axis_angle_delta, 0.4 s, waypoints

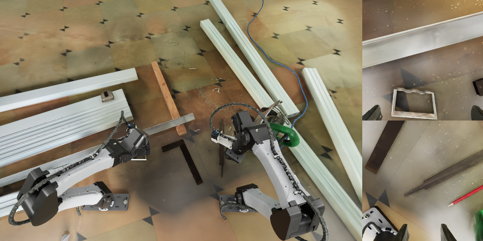R 169 -232 159, 13 17 -98, 84 -54 1, 37. L 230 172 88, 53 -1 -85, 10 -99 7, 92. Camera -156 -33 932, 53 1 -85, 1 -100 0

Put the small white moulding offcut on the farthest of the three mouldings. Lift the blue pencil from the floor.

right position: -1.8 -13.0 2.4; rotation: -0.36 -0.02 -0.93 7.2; gripper: 3.6
left position: -1.6 1.1 -3.3; rotation: 0.84 0.54 -0.01 4.6; gripper: 9.3
